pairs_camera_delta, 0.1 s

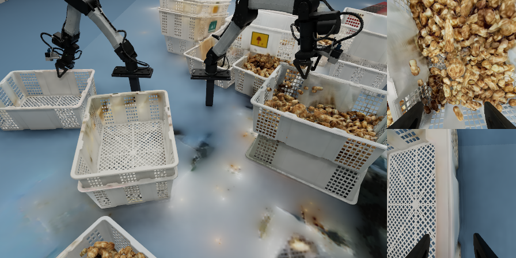R -764 -315 1485, -48 81 34, -2 -39 92, 53. L 451 -223 999, 24 84 49, -65 51 -55, 77. Camera 911, 0 -73 -68

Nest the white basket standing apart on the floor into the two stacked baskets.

R: position x=-18 y=+0 z=-2 rotation rx=+0.8 ry=-2.0 rz=+1.5 grip=-10 | L: position x=+0 y=+0 z=+0 grip=+1
